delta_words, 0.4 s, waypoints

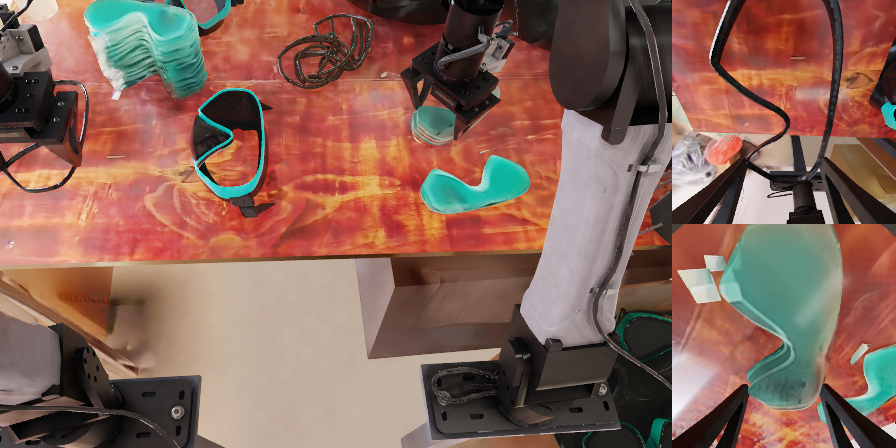R 172 526 484, 0 100 1, 67 1 -75, 76. L -315 426 320, 0 100 -1, 100 0 8, 79. Camera 558, 3 87 49, 100 -3 0

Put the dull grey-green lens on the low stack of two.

R left 1 down 10 away 4 tipnear 1 close 6 L right 0 tipaway 0 close 4
